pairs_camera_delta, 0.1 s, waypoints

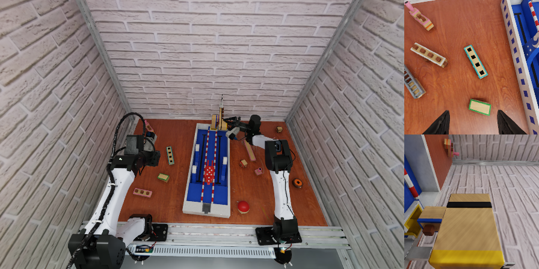R 141 -79 1021, -93 -29 22, 1 -62 -78, 31. L -234 101 789, 11 1 99, 98 15 -11, 53. Camera 890, 1 -63 -78

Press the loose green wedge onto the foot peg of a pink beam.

R: position x=+4 y=+4 z=+7 rotation rx=+0.0 ry=-0.1 rz=+0.2 grip=-31 | L: position x=+1 y=-3 z=+1 rotation rx=+1.4 ry=+0.2 rz=+0.4 grip=-1
